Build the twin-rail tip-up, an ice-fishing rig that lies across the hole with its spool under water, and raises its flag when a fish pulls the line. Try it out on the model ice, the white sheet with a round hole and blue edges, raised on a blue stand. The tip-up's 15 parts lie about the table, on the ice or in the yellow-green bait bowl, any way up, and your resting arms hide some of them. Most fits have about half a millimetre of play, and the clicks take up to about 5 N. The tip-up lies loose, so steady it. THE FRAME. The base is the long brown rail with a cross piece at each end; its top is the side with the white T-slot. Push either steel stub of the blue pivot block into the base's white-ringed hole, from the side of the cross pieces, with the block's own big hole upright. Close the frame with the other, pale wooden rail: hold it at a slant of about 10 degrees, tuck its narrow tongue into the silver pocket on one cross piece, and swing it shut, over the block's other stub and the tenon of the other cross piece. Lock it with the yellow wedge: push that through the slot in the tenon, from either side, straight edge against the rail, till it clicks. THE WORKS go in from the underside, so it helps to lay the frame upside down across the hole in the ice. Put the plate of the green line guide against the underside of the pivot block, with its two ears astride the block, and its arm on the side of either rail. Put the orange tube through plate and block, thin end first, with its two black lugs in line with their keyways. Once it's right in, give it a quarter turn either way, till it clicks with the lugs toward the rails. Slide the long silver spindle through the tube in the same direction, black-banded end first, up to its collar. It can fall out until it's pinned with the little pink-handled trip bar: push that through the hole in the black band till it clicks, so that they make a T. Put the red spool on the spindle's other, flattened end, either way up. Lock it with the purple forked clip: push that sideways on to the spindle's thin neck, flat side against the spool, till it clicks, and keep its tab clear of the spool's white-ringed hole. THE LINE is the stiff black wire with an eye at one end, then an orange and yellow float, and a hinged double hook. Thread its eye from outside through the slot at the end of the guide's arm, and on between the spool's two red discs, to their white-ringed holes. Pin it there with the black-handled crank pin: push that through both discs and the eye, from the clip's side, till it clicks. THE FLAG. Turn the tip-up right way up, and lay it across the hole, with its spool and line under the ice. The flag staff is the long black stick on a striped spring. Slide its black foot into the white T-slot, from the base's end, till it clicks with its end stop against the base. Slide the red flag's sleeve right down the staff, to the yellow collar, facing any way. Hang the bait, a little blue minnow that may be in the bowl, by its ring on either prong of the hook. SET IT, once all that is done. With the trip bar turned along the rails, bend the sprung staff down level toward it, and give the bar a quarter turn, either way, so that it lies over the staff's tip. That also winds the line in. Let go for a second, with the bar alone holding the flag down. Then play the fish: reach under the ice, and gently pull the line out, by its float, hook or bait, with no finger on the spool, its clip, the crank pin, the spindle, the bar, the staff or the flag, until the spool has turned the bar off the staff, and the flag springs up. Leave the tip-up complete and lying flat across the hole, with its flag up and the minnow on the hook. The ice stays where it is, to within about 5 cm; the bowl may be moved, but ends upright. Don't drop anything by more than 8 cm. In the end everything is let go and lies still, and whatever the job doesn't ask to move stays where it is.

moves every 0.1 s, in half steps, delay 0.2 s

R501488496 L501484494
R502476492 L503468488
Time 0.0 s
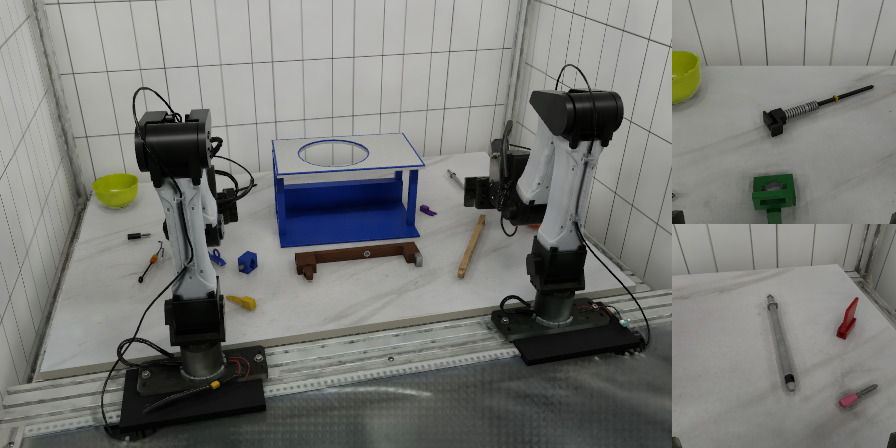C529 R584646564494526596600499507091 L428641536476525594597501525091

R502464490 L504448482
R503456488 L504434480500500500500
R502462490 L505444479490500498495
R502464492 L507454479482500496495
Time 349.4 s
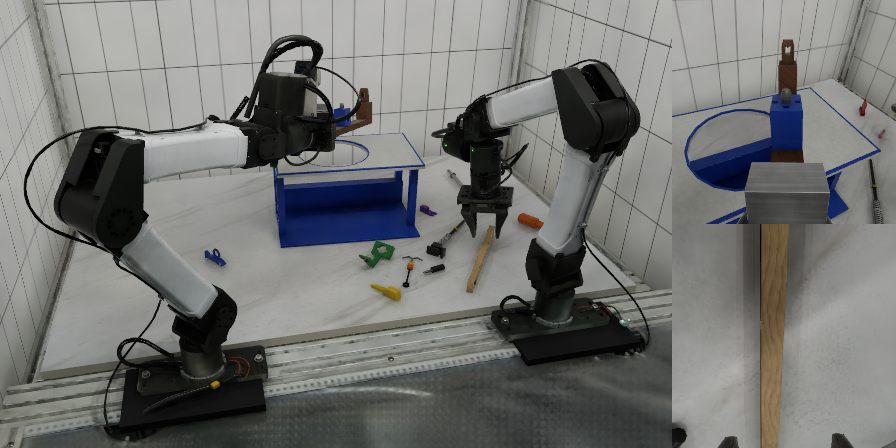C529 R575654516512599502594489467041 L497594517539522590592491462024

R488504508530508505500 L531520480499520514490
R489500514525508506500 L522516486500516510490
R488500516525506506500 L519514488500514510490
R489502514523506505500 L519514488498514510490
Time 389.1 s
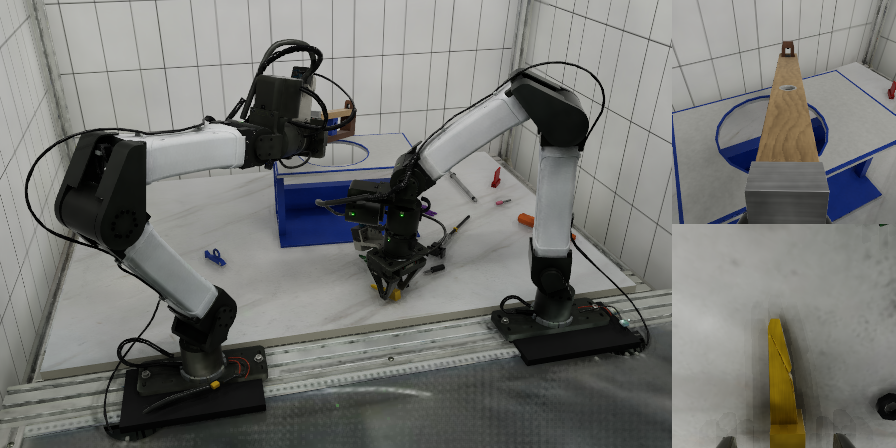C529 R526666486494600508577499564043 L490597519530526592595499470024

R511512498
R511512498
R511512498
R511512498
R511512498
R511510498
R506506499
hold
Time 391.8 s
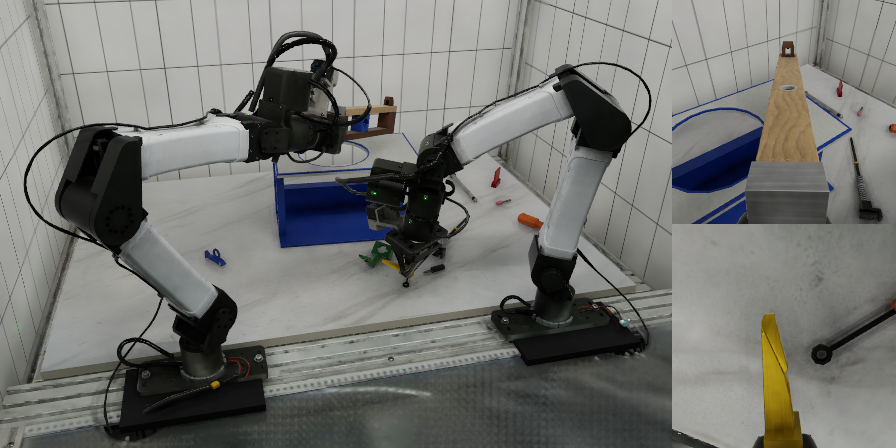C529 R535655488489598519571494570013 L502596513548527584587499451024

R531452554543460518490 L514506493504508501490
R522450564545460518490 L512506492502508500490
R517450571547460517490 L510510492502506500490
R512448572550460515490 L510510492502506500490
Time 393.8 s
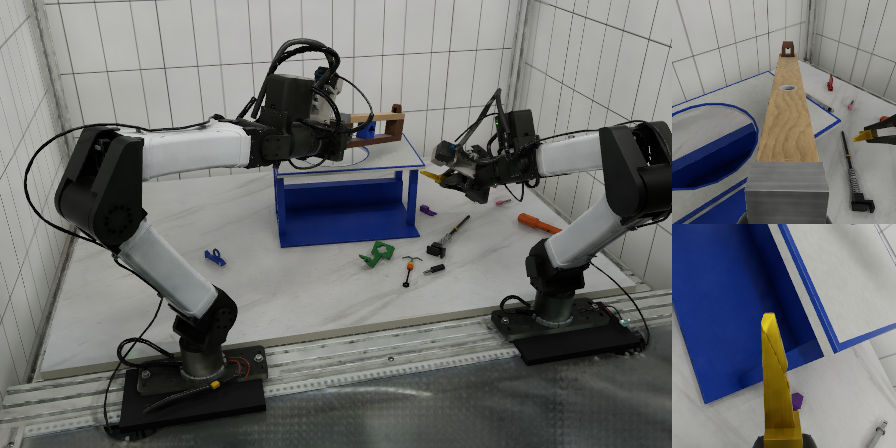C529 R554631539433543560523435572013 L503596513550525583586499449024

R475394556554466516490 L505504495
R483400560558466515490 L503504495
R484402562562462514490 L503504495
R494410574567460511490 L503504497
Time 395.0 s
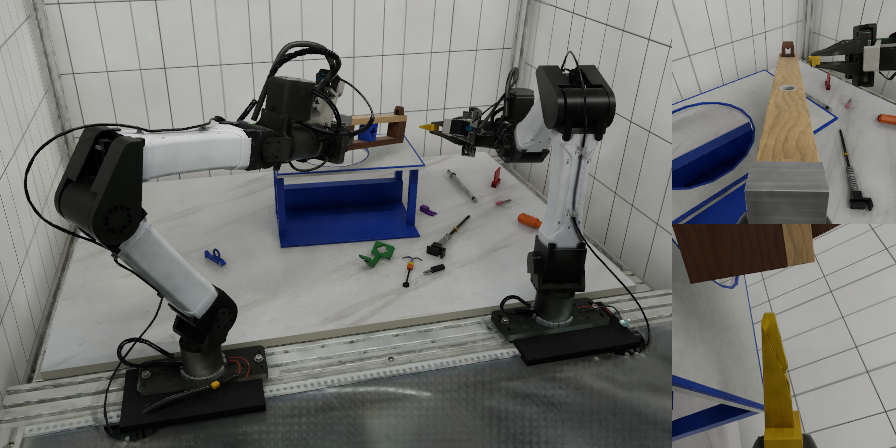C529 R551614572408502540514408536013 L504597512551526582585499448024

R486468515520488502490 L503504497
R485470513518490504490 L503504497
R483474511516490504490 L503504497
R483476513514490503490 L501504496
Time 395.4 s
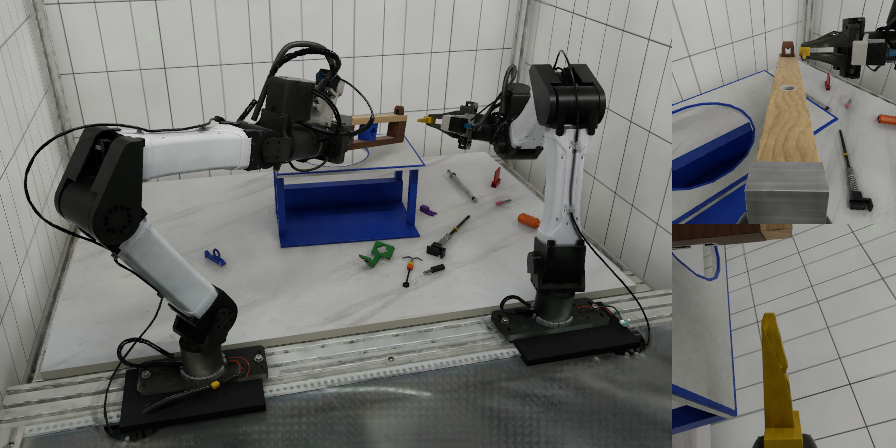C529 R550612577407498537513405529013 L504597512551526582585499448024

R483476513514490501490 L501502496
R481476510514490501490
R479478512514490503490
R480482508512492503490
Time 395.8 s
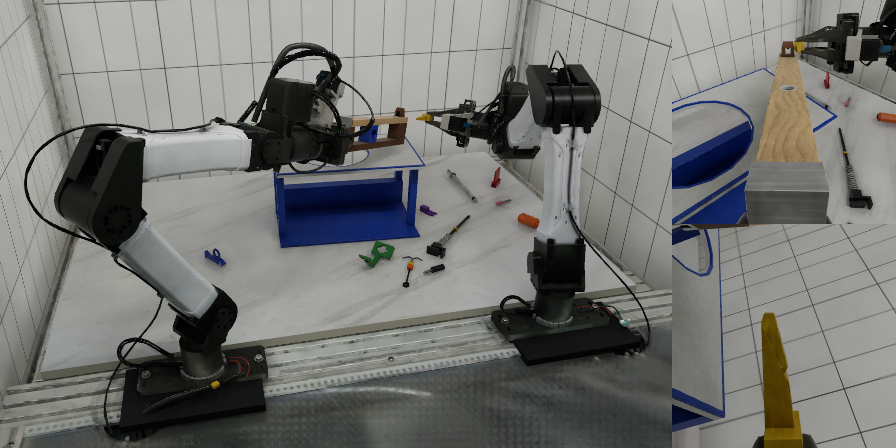C529 R549611580406497535513405527013 L504598512551526582585499447024

R483482502510494502490
R486480497508494502490
R488478497508494500490
R488478497508494500490
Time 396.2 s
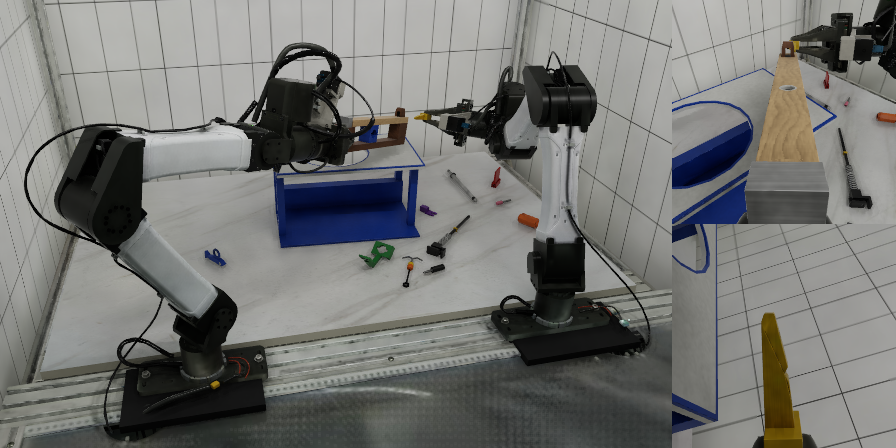C529 R548612581406495534514404525013 L504598512551526582585499447024

R488480497508496500490
R488482497508496502490
R488484497506496501490
R488484497506496501490
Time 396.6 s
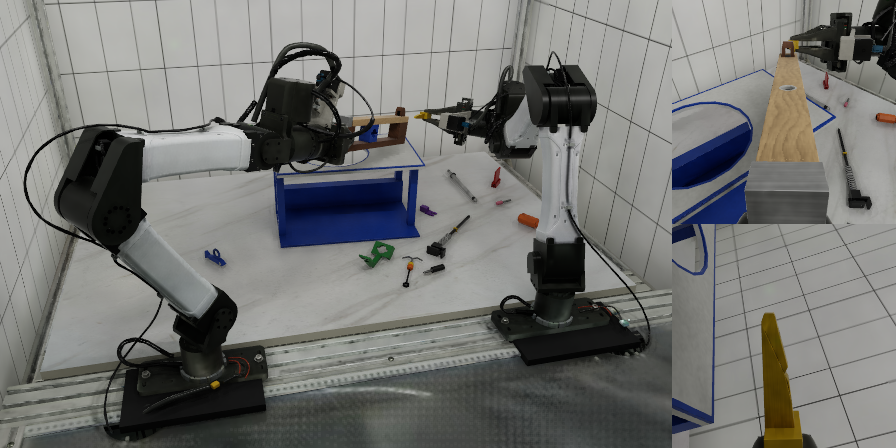C529 R548611581406495533514404525013 L504597512551525582585499447024

R488484497506496501490
R488484497506496501490
R488484497506496499490
R488484497506496499490
R488484497506496499490
R488484497506496499490
R488484497508496500490
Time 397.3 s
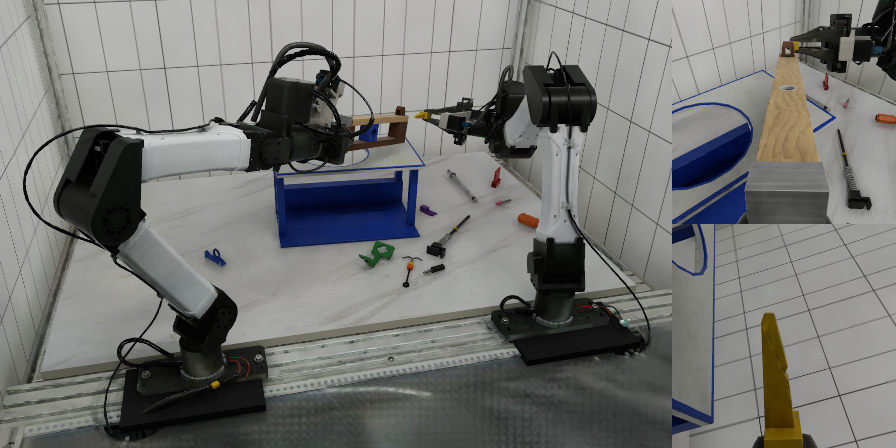C529 R548611581406495533514404525013 L504597512551525582585499447024

R490486498506496501490
R492486498506496501490
R492486498506498501490
R492486498506498501490
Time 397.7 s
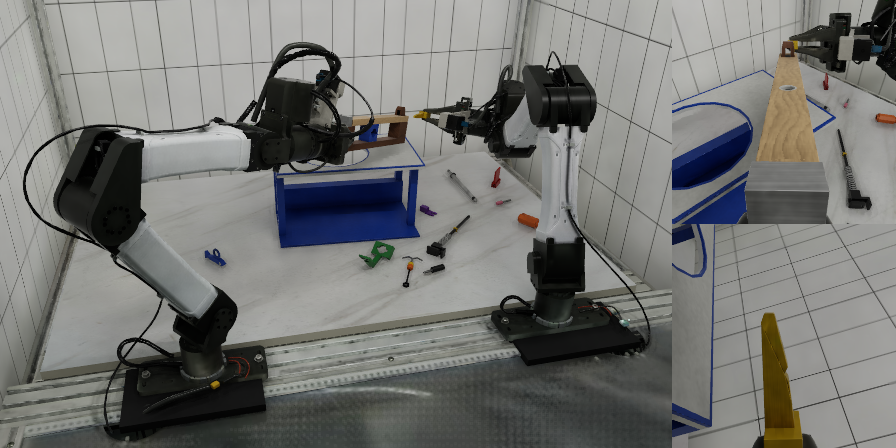C529 R548611581406495533514404525013 L504597512551525582585499447024

R492488498506498501490
R492488498506496501490
R493488496506496501490
R492488498
R492488498
R492490498
R492490498
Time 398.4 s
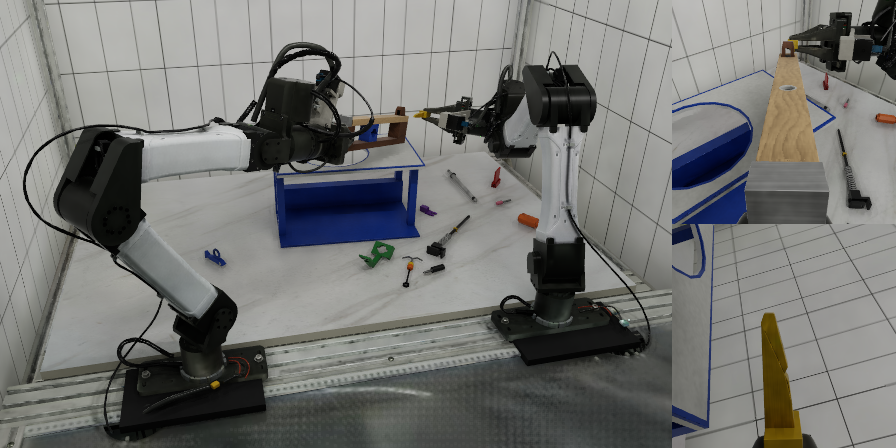C529 R548610581406495532514404524013 L504597512551525582585499447024

R492490498
R492490498
R492490498
R494490499
R496494501
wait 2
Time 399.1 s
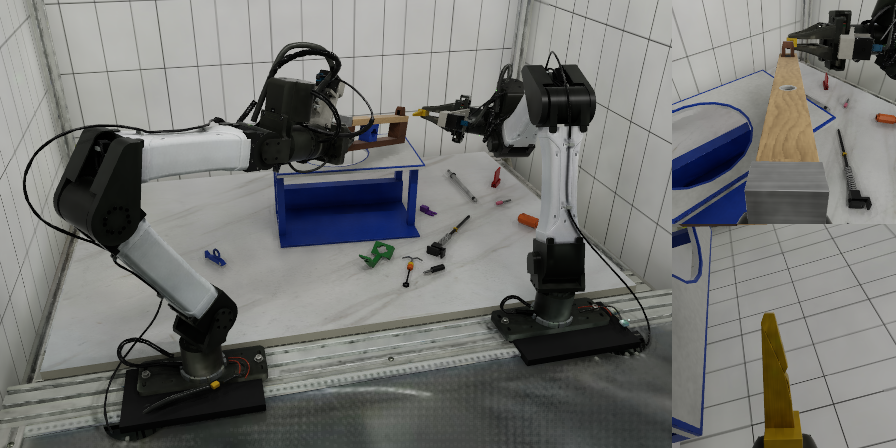C529 R547609580405494531514404522013 L504597512551525582585499447024

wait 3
R497498495
R494496490500502500490
R491496486
R491494484
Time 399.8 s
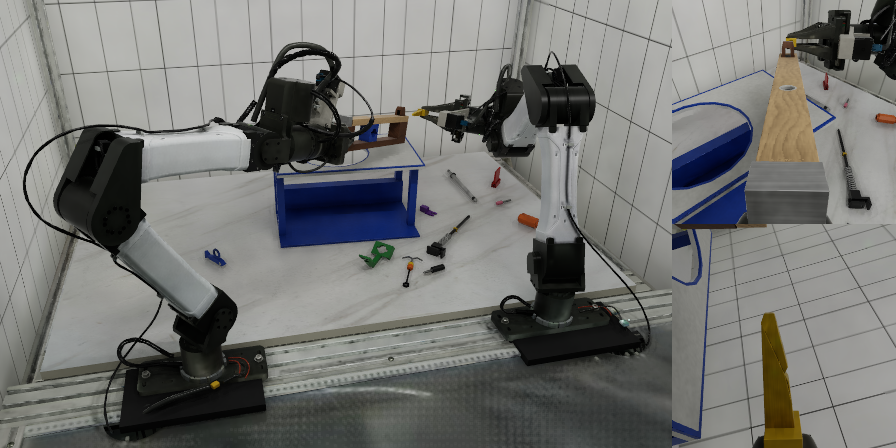C529 R546609580405494530514403522013 L504597512551525582585499447024

R492494482498506500490
R494488480500508500490
R498484483502508500490
R502484490502508498490
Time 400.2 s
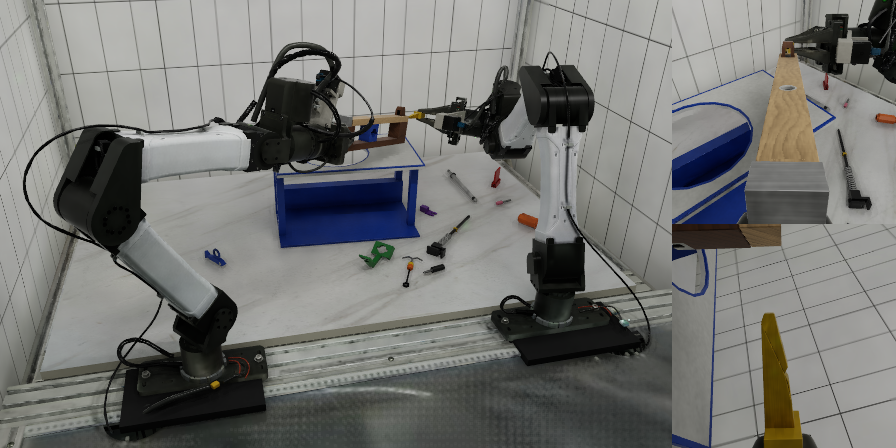C529 R544610578405494529513404525013 L504597512551525582585499447024

R505488495502508498490
R505490495502506498490
R506490493502506498490
R506490493
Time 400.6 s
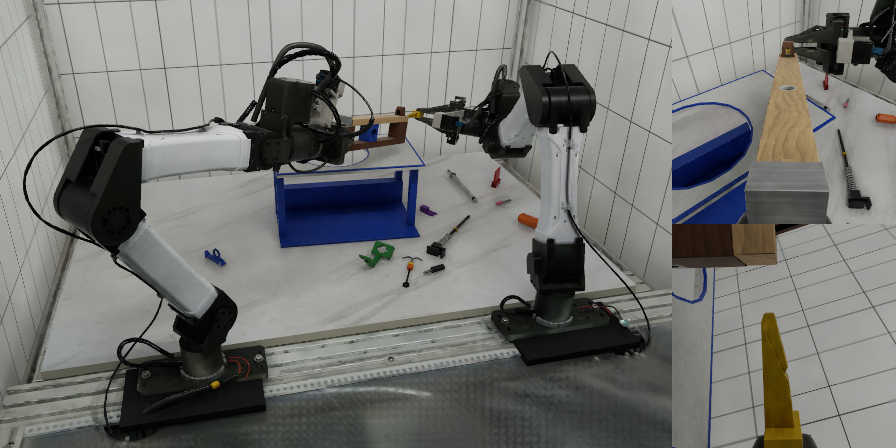C529 R543609578405494530514404524013 L504597512551525582585499447024

R506490493
R506490493
R506488493
R506488493
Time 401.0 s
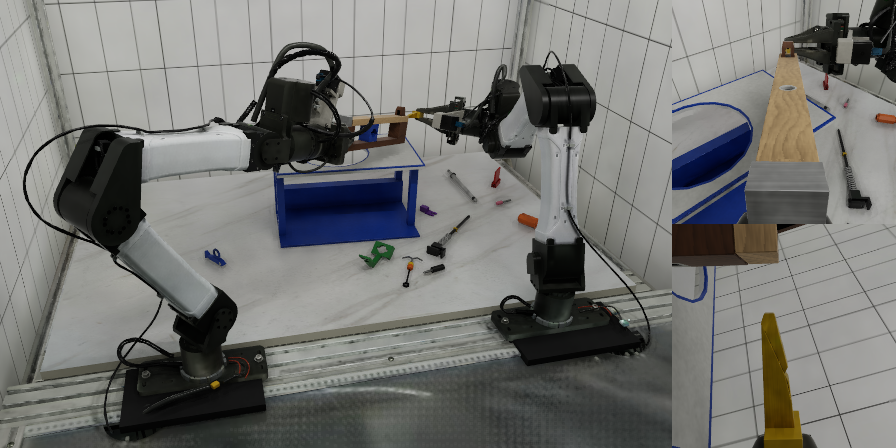C529 R543609578405494530513404524013 L504597512551525582585499447024

R505490495
R505494497
R505498497
R505498497
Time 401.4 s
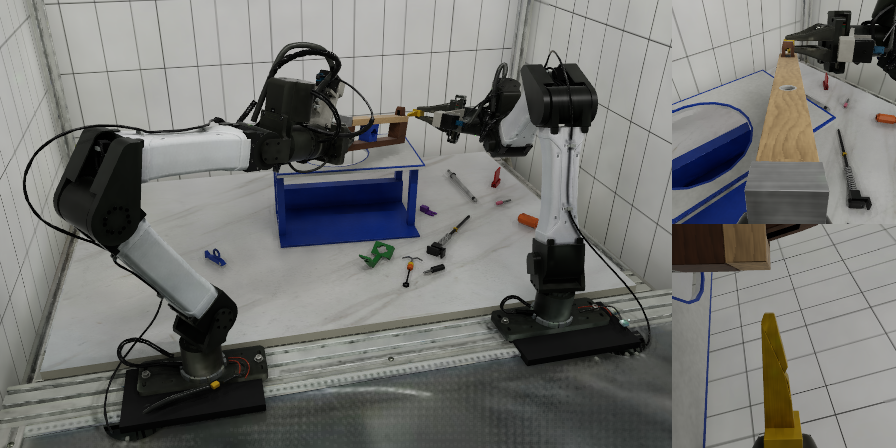C529 R544608577405494531513404523013 L504597512551525582585499447024

R503498497
R505498497
R505498497
R503496497
R503498497
R505498497
R505496497
R505496497
R503498497
R503496497
R505496497
R505496497
R503496497
R503496497
R503496497
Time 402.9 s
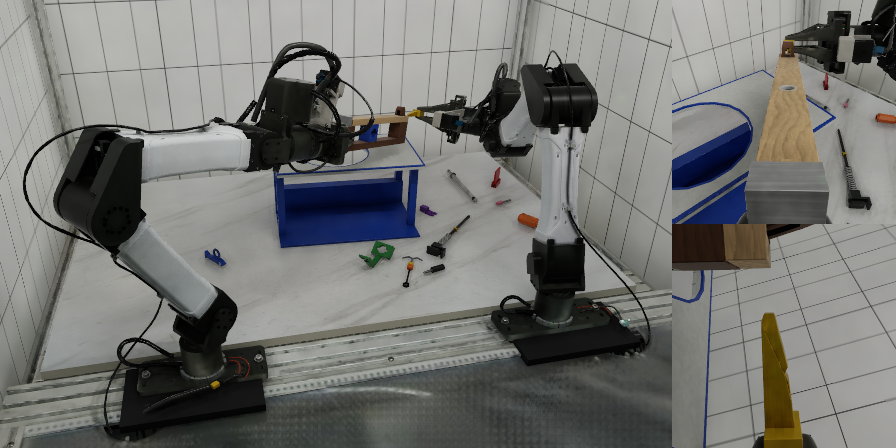C529 R544608578405494531513404523013 L504597512551525582585499447024

R503496497
R503496497
R503496497
R503496497
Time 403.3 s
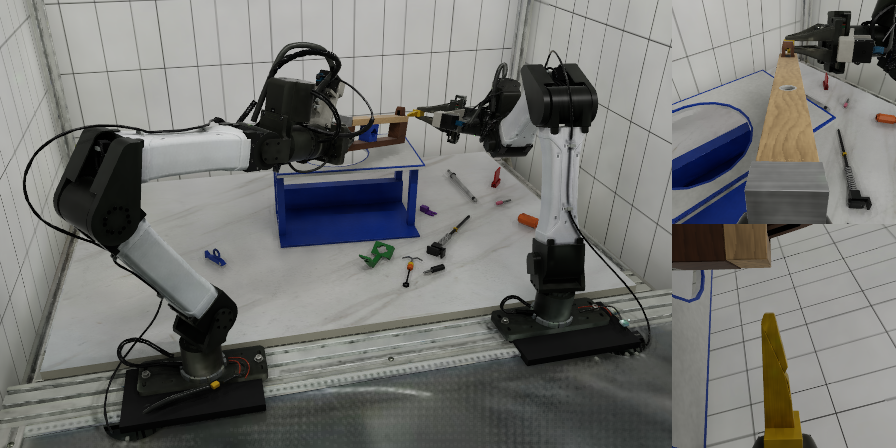C529 R544608577405494532513404523013 L504597512551525582585499447024

hold
hold
hold
hold
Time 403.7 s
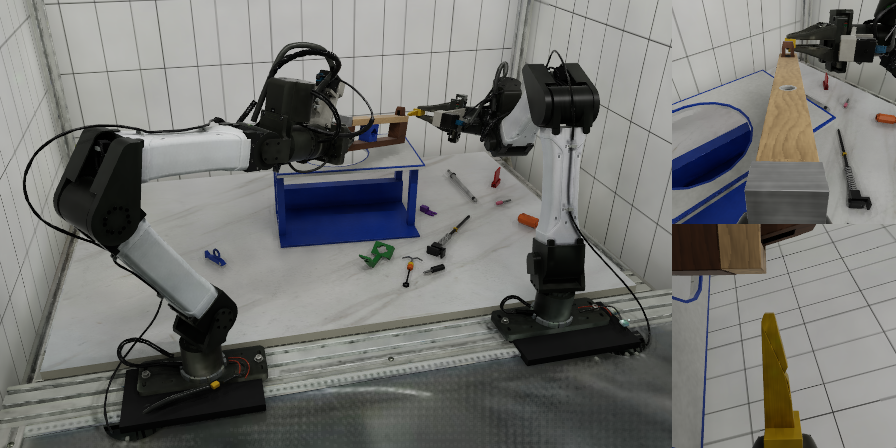C529 R544608577406495533513404523013 L504597512551525582585499447024

R497498495
R492494490
R489490485
R490490490
R490492490
R492496492
R488496489
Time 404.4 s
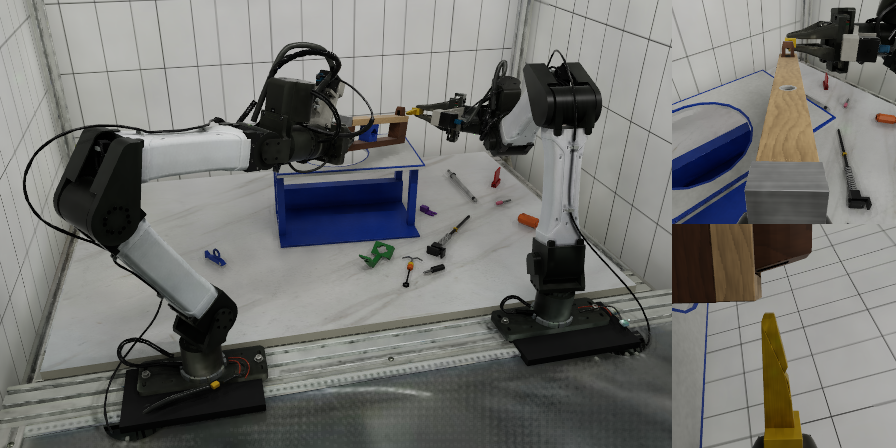C529 R543606575406494533513403522013 L504597512551525582585499447024

R488492489
R492494492
R497498497
hold
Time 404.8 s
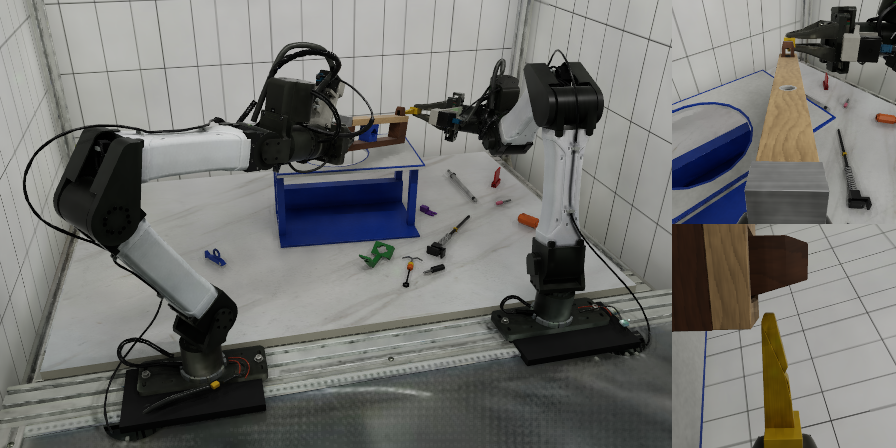C529 R541605573406494532513403522013 L504597512551525582585499447024

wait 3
R495500495
R492500490
R489498485
R489494483
R489490483
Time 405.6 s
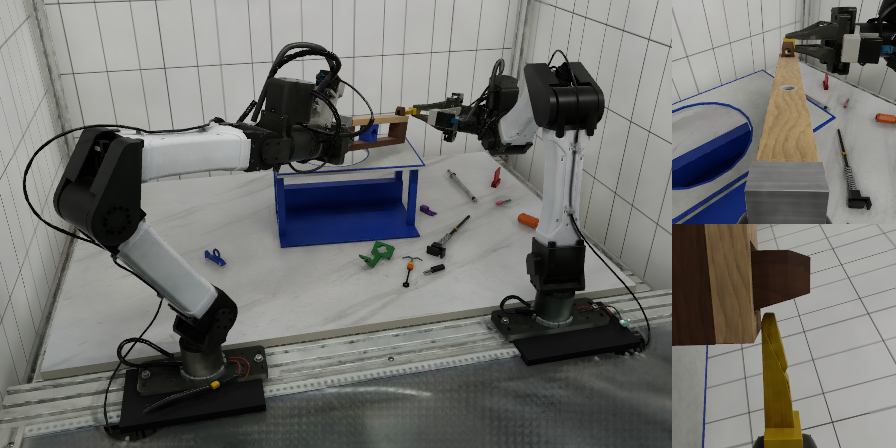C529 R540606572406495532513404523013 L504597512551525582585499447024

R492492490
R495494495
hold
hold
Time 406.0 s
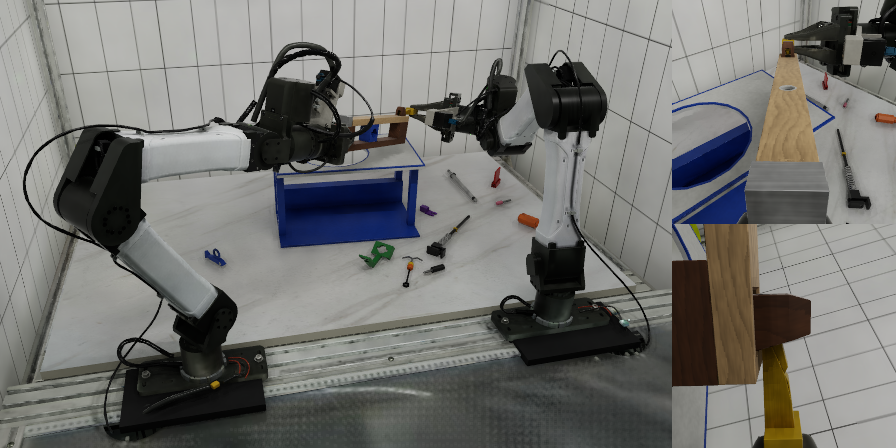C529 R539605570406495532513404523013 L504597512551525582585499447024

hold
R498500491502496500490 L500506502498500502490
R496502481502492500490 L502512502495500503490
R492500474504488501490 L502516502495500505490
R487492468508484502490 L502520502495500505490
R482482463510482500490 L501520504493500505490
R479480458510480500490 L501522504492500506490
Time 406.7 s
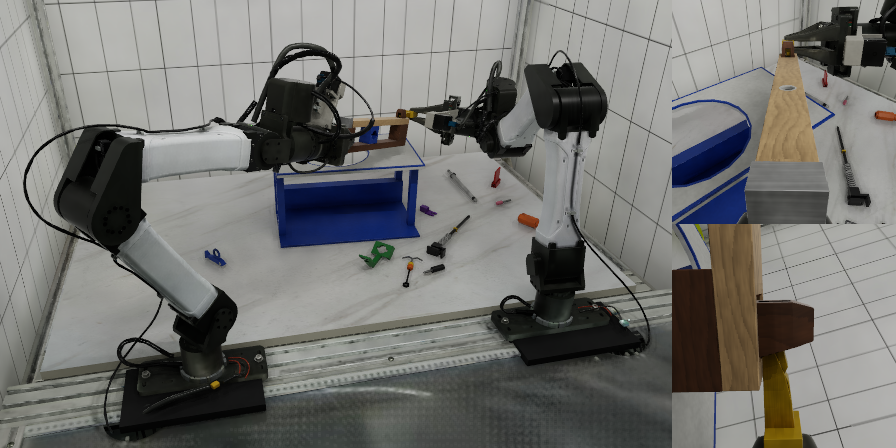C529 R538606569405495531513404524013 L504598512552527581585499447024

R482480461508484502490 L501522504492500506490
R484480462508486502490 L502522502492500506490
R481478459508484502490 L502520502492500506490
R477476458508484502490 L501520504495498505490
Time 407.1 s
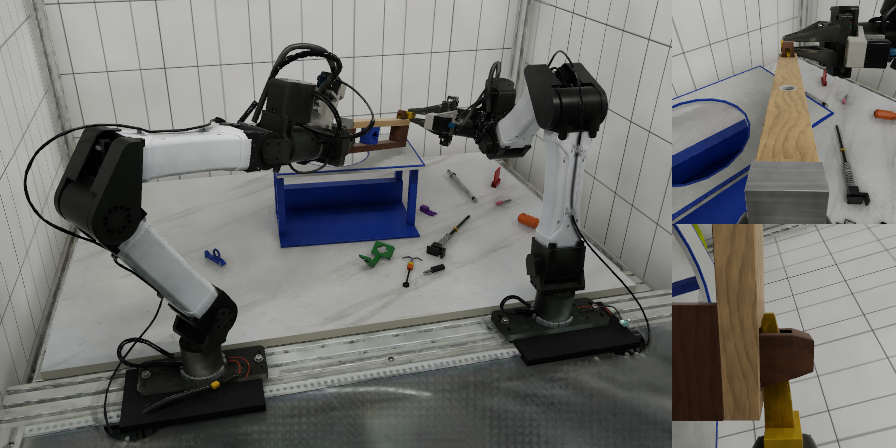C529 R538606567405495530512404523013 L505598512552527581584499446024

R477474458508484502490 L499520504495498505490
R477474456508484502490 L499520504495498505490
R480478461508484500490 L499520504492498506490
R483480465508484500490 L499522504492498506490
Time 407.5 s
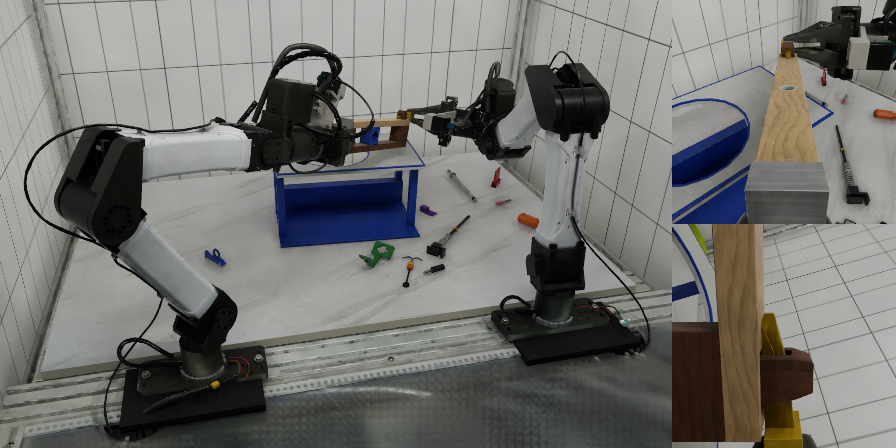C529 R536605565405494530513404523013 L505598512552527581584499446024

R487484477506488501490 L499516504495498505490
R491486486506492501490 L497512503
R493486486506494501490 L497510503495498503490
R495488493506496501490 L497508503497498503490
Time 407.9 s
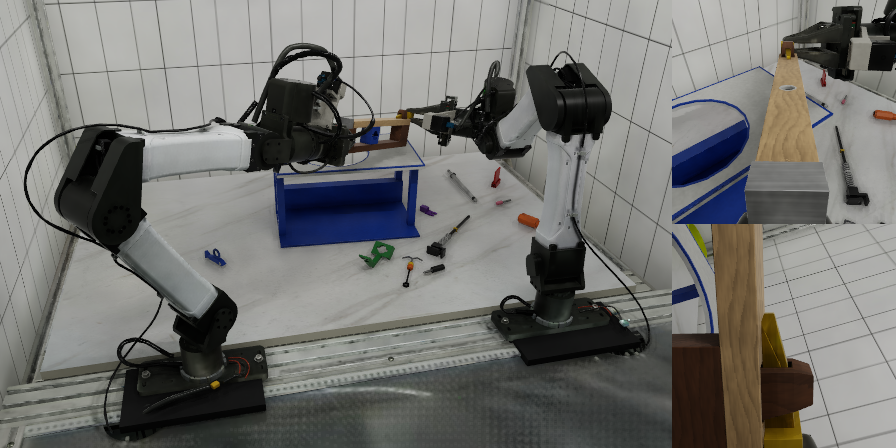C529 R536605564405495530513404524013 L505598512552526581584499446024

R498490498504498501490 L498504502498500502490
R502492502504502501490 L500502502
R503494505502504500490 L500498502500500500490
R506496510502506500490 L500494500
R506496510502506502490 L498494500
R506496510502506502490 L498494502
R506496510 L498494502
R506494510 L498494502
R506494510 L500494500
R506494510 L500494500
R506494510 L498494502
R506494510 L498494502
R506494510 L498494502
R506494510 L498494500
R504496509 L498494502
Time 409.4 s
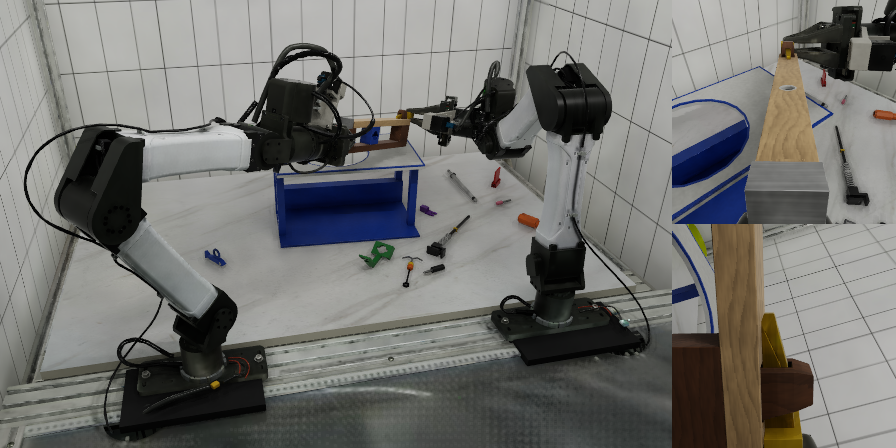C529 R536605564405495530513404524013 L505598512552526581584499446024

R502498502 L498496500
hold
hold
hold
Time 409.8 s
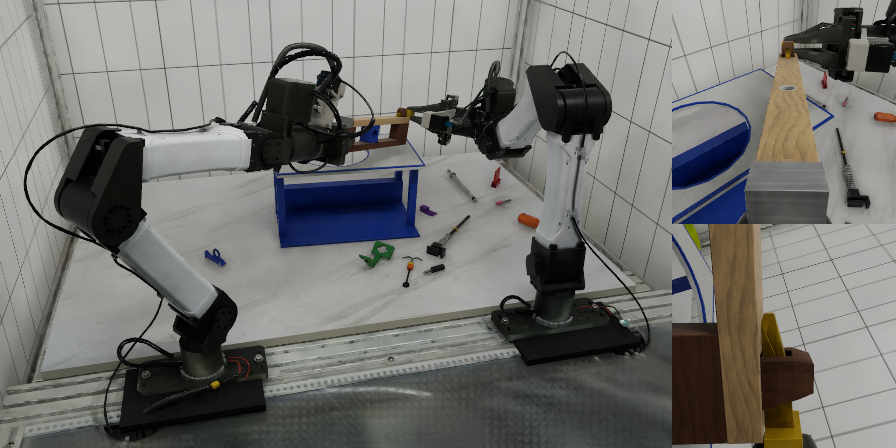C529 R537604566406494533514404522013 L505597512552526582585499447024

R499500496
R499500496
R499502496
R497502495
R497502495
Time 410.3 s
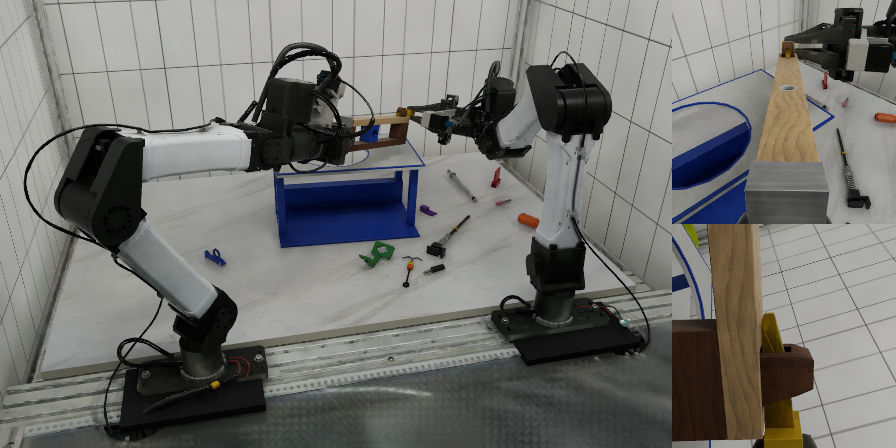C529 R537604566406494534515404523013 L505597512552526582585499447024

R497502495
R497502495
R497502495
R497502495
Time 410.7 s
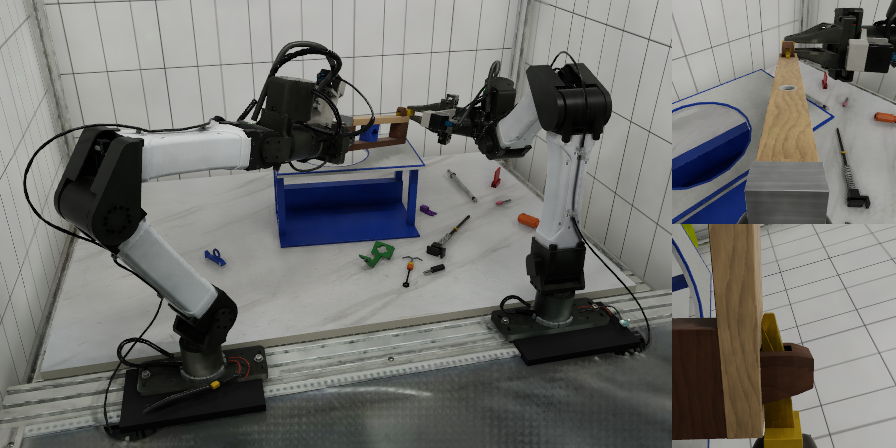C529 R537604566406494533515404522013 L504597512552526582585499447024

R499502496
R499502496
R499502496498496498517
R497502495498496498517
R497502497498496498515
R497502495 L502494502
R498502498 L501494504
R499502496 L501494504
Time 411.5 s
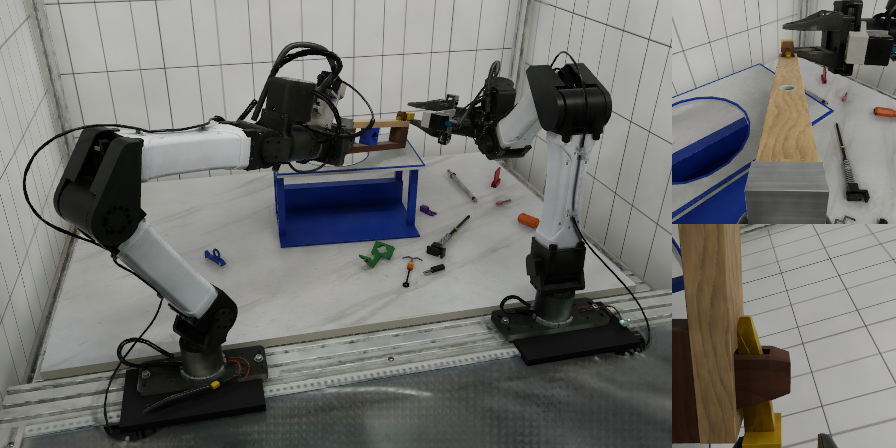C529 R537604566406494533514404523029 L504598511552528581584499446024

R497502495 L502494502
R497502495 L502494502
R510500492500498498500 L502494502
R523500489 L501494504
R521500488 L501494504
R524498485 L499494504
R522498482 L499494504
R522498482 L499494506
R520498484 L497494505505496497490
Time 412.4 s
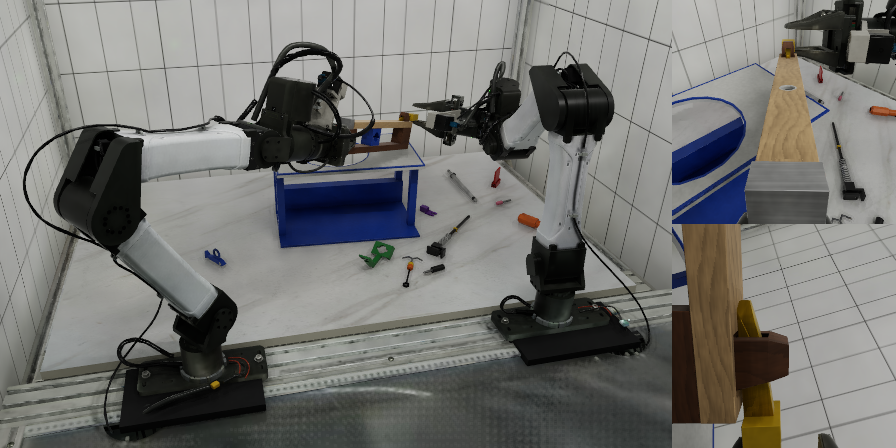C529 R540605565406494534514404523029 L505598511553528580583499445024

R518496484 L496494507504494499490
R518496484 L496494507504494499490
R518496482 L494494509504494499490
R516496483 L492494508504494499490
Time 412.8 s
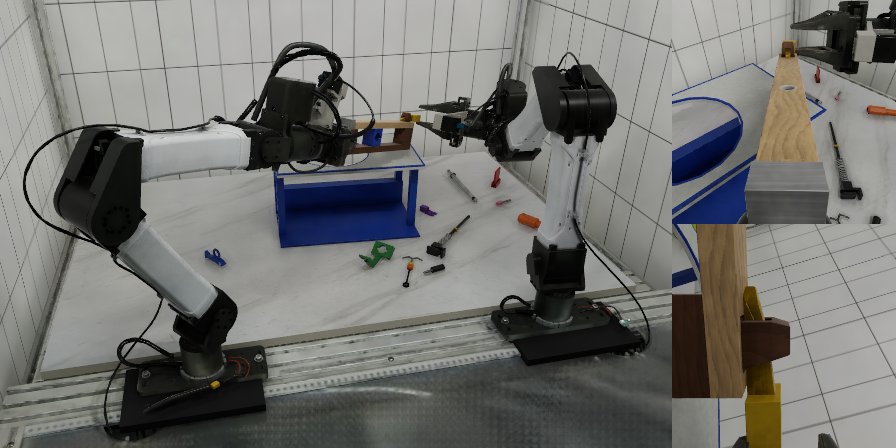C529 R544605565406494535514404523030 L505598511554528579583499444024

R510496484 L492494508504494499490
R505496487 L494494509504494499490
R501498488 L494492509505494497490
R501502488 L496490509505494497490
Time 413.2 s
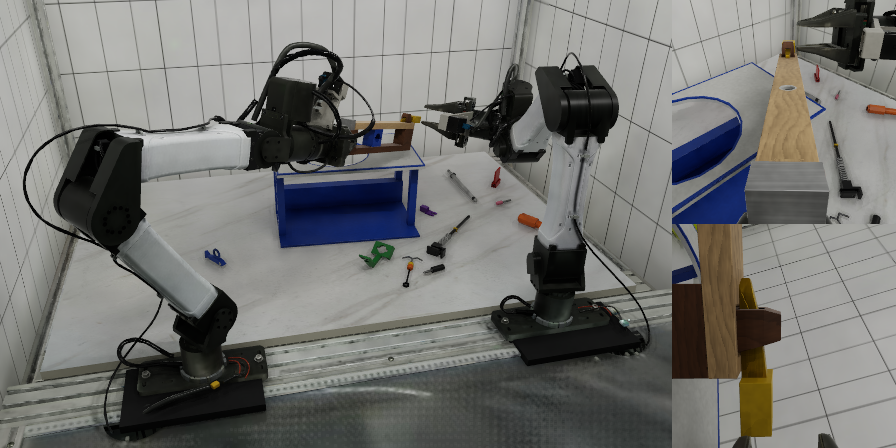C529 R546604564407494535515404522030 L505598511554529579583499444024

R500502490 L496490509505494497490
R500502490 L494490509505494497490
R500502490 L496490509505494497490
R500502490 L496490509505494497490
R500502490 L496488509505494497490
R500504492 L496488509505494497490
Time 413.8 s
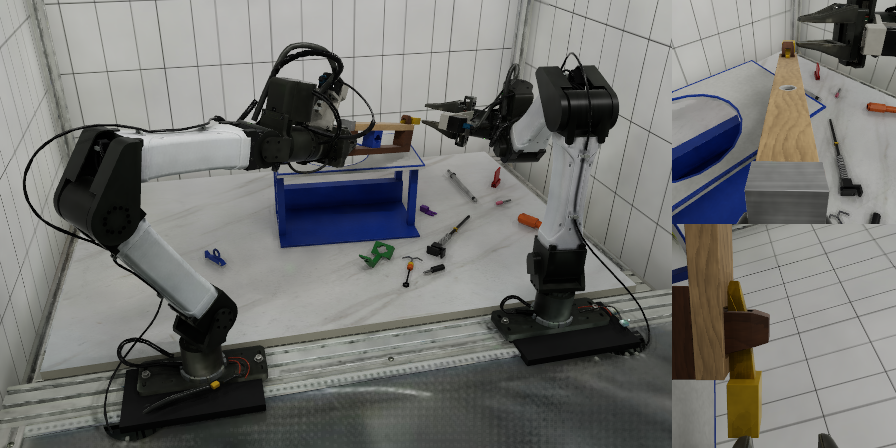C529 R546604564406493535515403521030 L505599510554529579583499444024

R499504494 L496488509507494495490
R500506498 L496486509507494495490
R500506498 L496486509507494495490
R500506500 L496486509507494495490
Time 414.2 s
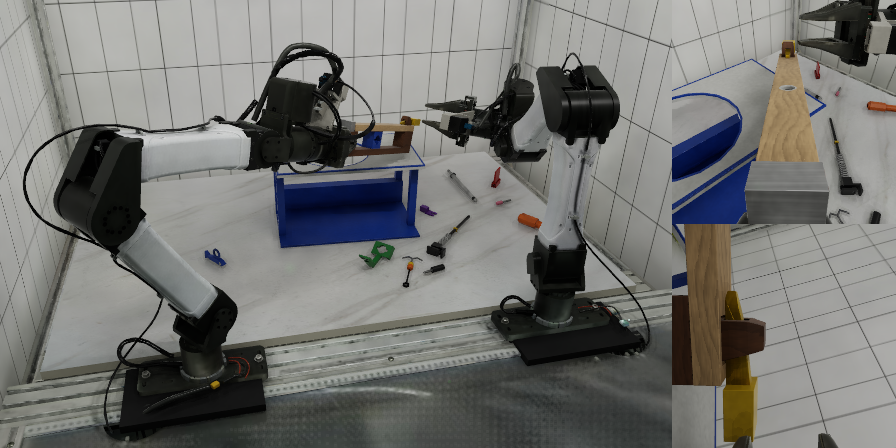C529 R546604563406493533514403521030 L505599510554529579583499444024

R500504500 L493486511507494495490
R500504500 L493486511507494495490
R500504500 L496486509507494495490
R500504500 L496486507507494495490
R500504500 L496486507507494495490
R500504500 L496486507505496495490
R500504500 L496488509505496495490
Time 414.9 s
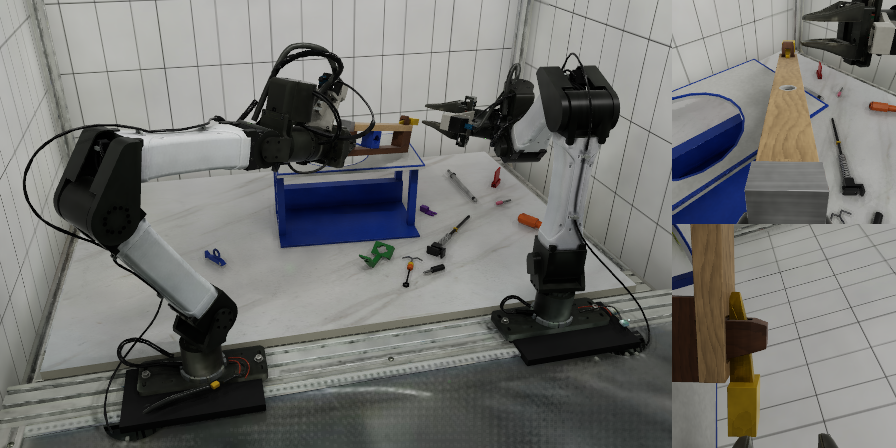C529 R546604563406493533514403521030 L505599511553529580583499445024

R500504500 L498488508505496495490
L501486506505496495490
L501486506505496495490
L498486508505496495490
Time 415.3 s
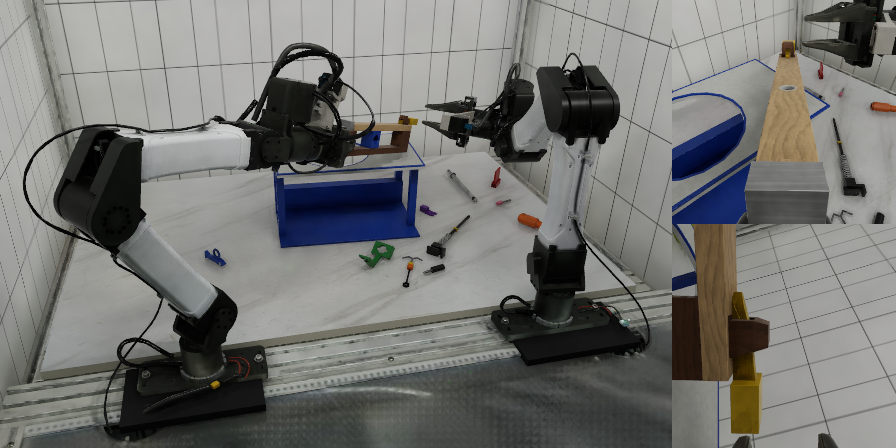C529 R546604563406494533514404522030 L505599511553529580584500445024

L498486508505496495490
L498486508505496495490
R518502494 L494486507507492489490
R538504486500502498500 L492484508506488481490
R537506480500504492500 L486482509507482471490
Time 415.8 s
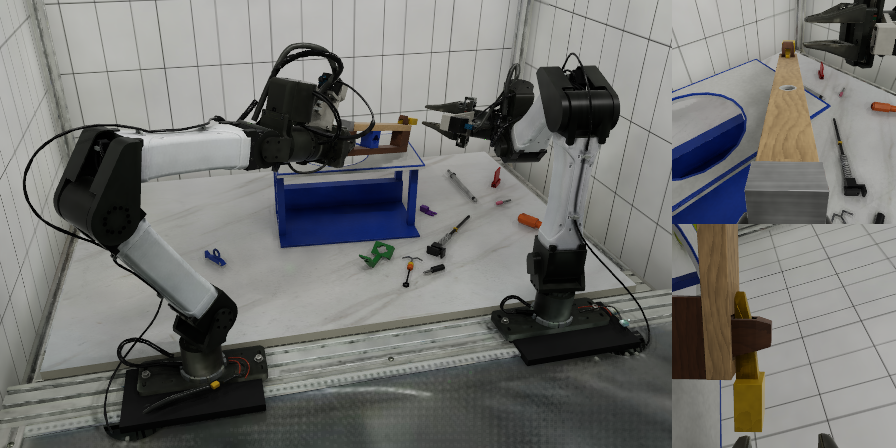C529 R546605562406494533514404523030 L505599511552529580584500445024

R526504475501504488500 L482480508504478462490
R511510470500502484500 L478474507506472454490
R509526467496502481500 L474468508506468448490
R506542462490500479500 L471464510507466442490
